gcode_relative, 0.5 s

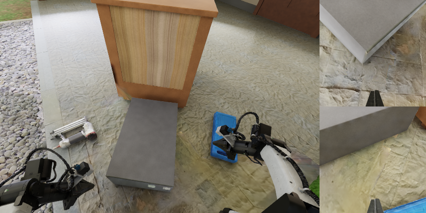R 305 -317 180, 45 62 -64, 82 -58 2, 0. L 142 225 149, 24 -66 -71, -79 -55 25, 0. Camera 27 -6 789, 63 -7 -77, -3 -100 6

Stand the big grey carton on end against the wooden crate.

T1 G91 G1 X-10.6 Y43.0 Z-28.3 A1.7 B-5.8 C11.2 S0.0
T2 G91 G1 X39.1 Y1.4 Z-18.1 A-6.6 B3.6 C-2.5 S0.0
